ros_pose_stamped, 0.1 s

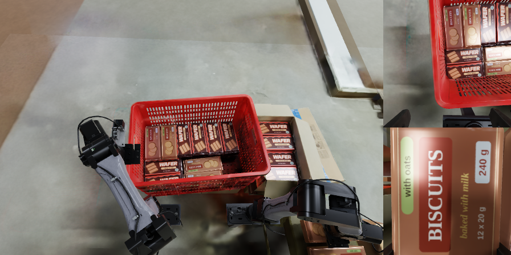R -61 -503 530, 0 -27 -96, -100 -4 1, 77. L 182 288 764, 37 0 -93, 2 -100 1, 91. Camera -104 46 1480, 48 0 -88, -1 -100 0
right_pose: {position: {x: -0.0613, y: -0.5030, z: 0.5299}, orientation: {x: 0.714, y: -0.686, z: 0.095, w: 0.099}}
right_gripper: {position: 0.0765}
left_pose: {position: {x: 0.1816, y: 0.2881, z: 0.7644}, orientation: {x: 0.982, y: 0.009, z: 0.189, w: 0.001}}
left_gripper: {position: 0.0909}

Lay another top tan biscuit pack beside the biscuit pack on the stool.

right_pose: {position: {x: -0.0618, y: -0.5126, z: 0.5390}, orientation: {x: 0.708, y: -0.687, z: 0.121, w: 0.114}}
right_gripper: {position: 0.0716}
left_pose: {position: {x: 0.1817, y: 0.2880, z: 0.7644}, orientation: {x: 0.982, y: 0.009, z: 0.190, w: 0.002}}
left_gripper: {position: 0.0920}
